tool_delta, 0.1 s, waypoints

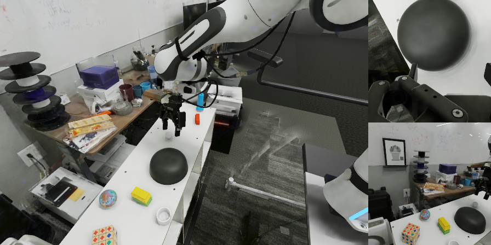R -56 499 539, -8 92 -39, -61 26 74, 88. Camera 633, 0 63 77, 100 0 0

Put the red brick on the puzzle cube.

R433529477497480526500
